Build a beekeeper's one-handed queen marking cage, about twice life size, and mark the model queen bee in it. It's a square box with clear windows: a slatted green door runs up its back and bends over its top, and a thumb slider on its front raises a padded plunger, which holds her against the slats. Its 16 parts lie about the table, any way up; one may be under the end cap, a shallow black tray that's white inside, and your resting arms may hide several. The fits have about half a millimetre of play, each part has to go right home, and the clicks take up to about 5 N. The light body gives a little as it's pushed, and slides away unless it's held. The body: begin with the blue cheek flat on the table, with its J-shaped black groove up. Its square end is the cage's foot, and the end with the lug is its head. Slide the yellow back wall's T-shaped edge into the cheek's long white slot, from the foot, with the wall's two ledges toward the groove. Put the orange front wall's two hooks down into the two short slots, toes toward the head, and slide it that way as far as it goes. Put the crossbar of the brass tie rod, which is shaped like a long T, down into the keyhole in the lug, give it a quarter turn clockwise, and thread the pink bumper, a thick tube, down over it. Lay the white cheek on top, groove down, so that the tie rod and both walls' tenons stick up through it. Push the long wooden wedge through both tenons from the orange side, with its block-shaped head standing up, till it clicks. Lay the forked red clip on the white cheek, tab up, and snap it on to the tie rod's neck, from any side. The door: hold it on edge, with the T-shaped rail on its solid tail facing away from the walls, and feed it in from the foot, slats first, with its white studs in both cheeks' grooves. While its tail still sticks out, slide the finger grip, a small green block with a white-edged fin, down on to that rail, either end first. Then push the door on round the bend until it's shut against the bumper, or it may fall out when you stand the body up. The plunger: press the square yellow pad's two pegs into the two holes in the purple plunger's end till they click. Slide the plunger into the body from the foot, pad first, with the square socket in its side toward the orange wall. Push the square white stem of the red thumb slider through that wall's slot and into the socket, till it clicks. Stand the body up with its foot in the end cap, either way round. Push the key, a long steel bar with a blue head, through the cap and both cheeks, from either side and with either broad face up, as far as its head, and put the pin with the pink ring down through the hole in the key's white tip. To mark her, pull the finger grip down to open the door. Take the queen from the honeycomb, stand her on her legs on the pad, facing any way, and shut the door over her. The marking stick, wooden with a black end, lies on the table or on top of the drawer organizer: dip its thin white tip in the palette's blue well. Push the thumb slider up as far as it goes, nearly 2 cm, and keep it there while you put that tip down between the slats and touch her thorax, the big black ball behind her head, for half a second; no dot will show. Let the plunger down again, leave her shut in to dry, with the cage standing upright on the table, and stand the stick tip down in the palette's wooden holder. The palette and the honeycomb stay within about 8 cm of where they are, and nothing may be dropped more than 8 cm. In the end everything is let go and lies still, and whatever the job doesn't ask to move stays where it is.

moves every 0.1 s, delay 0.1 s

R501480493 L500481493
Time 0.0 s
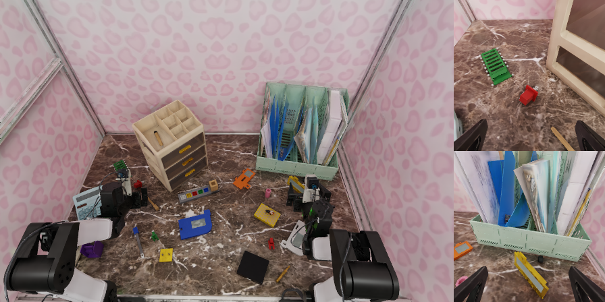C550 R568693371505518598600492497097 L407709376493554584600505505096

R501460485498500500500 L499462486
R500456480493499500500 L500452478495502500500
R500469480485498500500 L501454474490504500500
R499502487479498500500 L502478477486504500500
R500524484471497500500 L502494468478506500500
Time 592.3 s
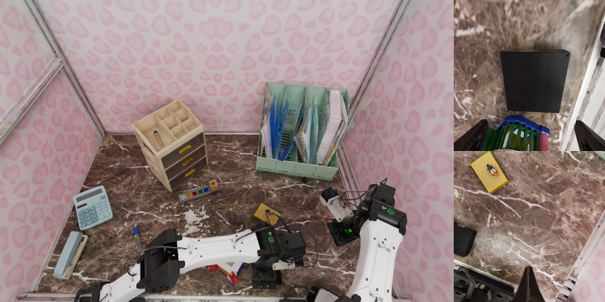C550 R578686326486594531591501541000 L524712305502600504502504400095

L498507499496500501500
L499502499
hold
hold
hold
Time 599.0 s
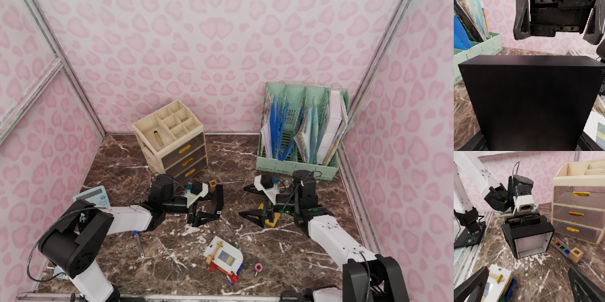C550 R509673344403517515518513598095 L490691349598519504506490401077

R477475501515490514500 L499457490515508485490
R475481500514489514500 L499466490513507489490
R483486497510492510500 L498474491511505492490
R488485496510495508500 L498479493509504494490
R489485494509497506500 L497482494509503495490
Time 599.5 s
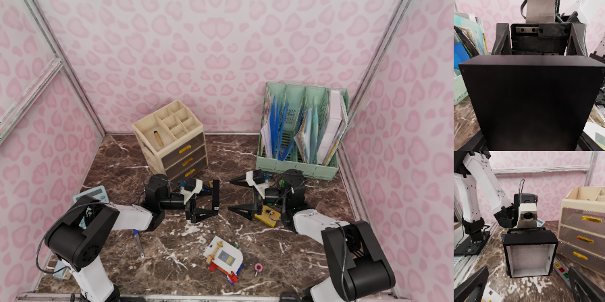C550 R501669347400502506506504600095 L490684349600507500501495400077

R487491495507497504500 L497484495508502496490
R488495497504498503500 L498486497507501496490
R490495499504499502500 L499487498506500497490
R490494501504500503500 L499489499505500498490
R489493503505500503500 L500492500503499499490
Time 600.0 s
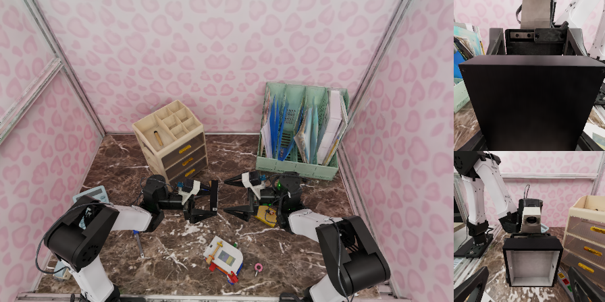C550 R497667345400498501501501600095 L489682347600504498498500400077

R490494503504501503500 L500497501
R494493503504501502500
R497493502504502502500 L500503502
R498494503504502502500 L500503502
R498494502504501502500 L500503502
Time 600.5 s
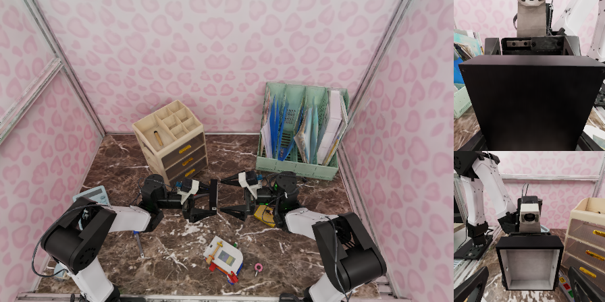C550 R494667345400497501501500600095 L489680347600502498498503400077

R498494502503501502500 L500503502
R498496501 L500503501
R499498501 L500503501
L500503501
L500502500
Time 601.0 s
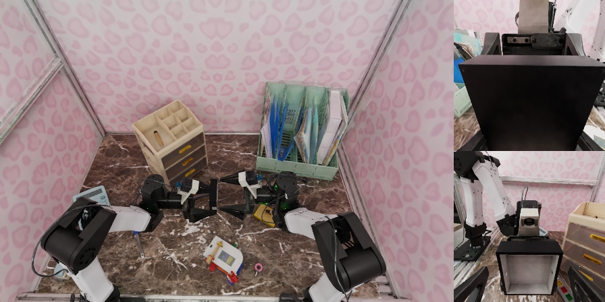C550 R494665346400496501501497600095 L489680347600503499499502400077

L500502500
hold
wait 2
R496499501
R492497501499500498500
R489497501
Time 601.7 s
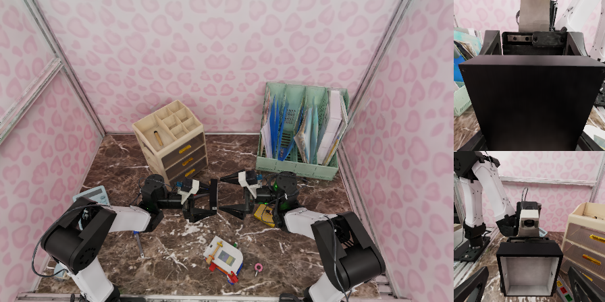C550 R493665346400495501501497600095 L489680347600503499499502400077

R489499501
R491500500
R492499500
R492499501
R492499501
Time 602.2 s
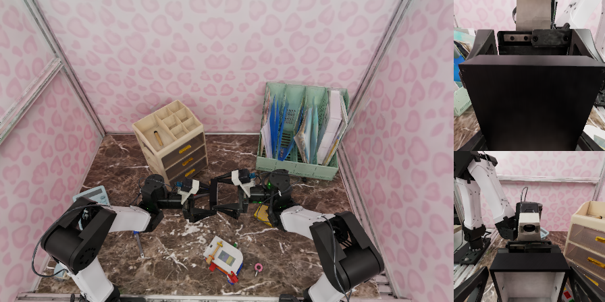C550 R489665346400497501501499600095 L489680347600503499499502400077

R493500502
R496501502
R498502502
hold
hold
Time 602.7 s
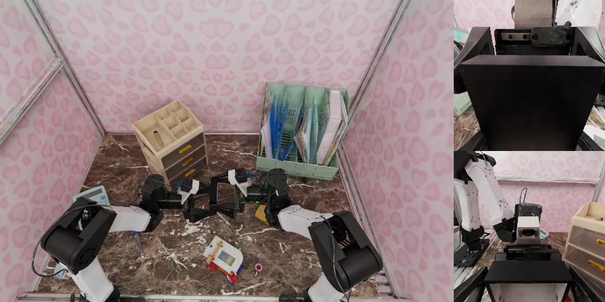C550 R487664346400497501502499600095 L489680347600503499499502400077

R500501500501500500468
R500501500501500500468
R500501500501500500483
R500501500501500500486
R500501500500500500486
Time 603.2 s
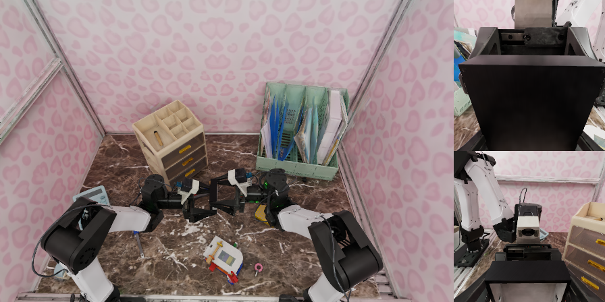C550 R487664346400497501502498600078 L489680347600503499499502400077

R500501500500500500486
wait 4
L501500500500501500514
L501500500500501500513
L501500500500501500510
R501496499
R501494498
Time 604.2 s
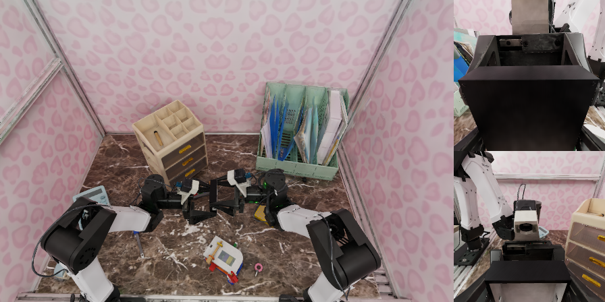C550 R487666347400498502502500600078 L489680347600503499499502400088

R501494498
R501494498 L493500501
R501494499 L487501500
R501494499 L483501500
R501494498 L486501498
R501495499 L488501495
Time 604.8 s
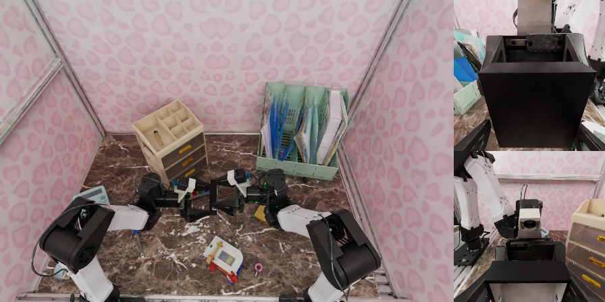C550 R487666347400497502502500600078 L486680349600503499499502400088

R501496499 L489500494
L488500494
L488500495
L488501494
L488501495
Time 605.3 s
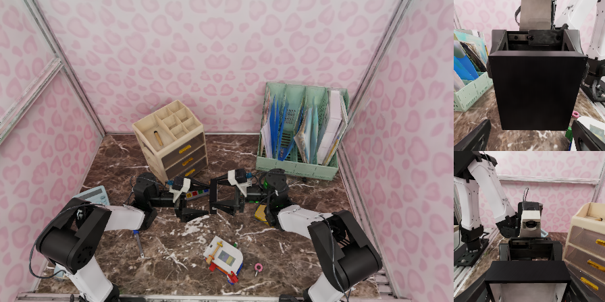C550 R487665346400497501502498600078 L483680349600502499498503400088

L491502494
L494501495
L496502494
L497502495
L497502495
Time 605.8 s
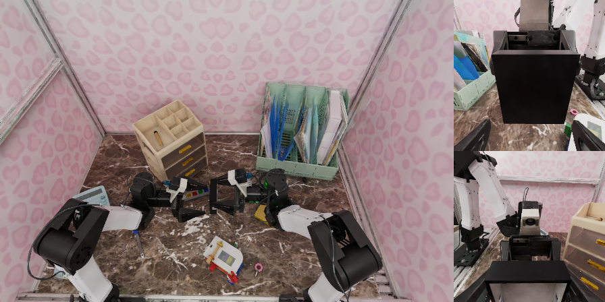C550 R487665346400497501502498600078 L481680349600502498498503400088

L497502496
L497501497
L498501499
hold
hold
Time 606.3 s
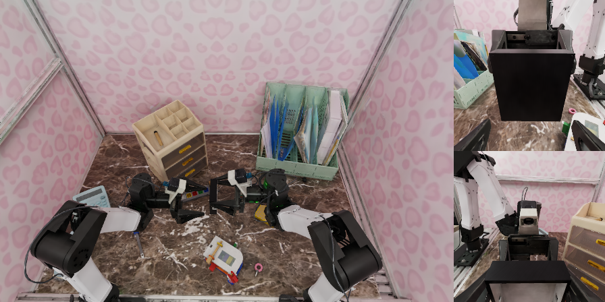C550 R487665346400497501502498600078 L480680348600503498498502400088

hold
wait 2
R494509498500500492490 L487501497496495505500
R488518496500500485490 L473502494493490510500
R483524495501500479490 L462503492491486514500
R480526496501500476490 L460509492488485516500
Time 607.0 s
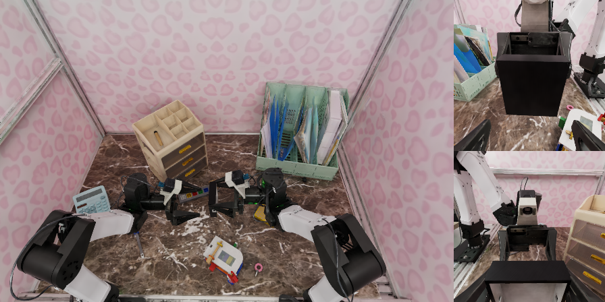C550 R485667345400504501501500600078 L475678346600507504504501400089

R482532497501501473490 L460521491483484518500
R484537496500501472490 L460528490480484519500
R485538494500501471490 L459525488480484520500
R486537494500500472490 L459519488482485519500
R486538495499500471490 L459515487483485519500
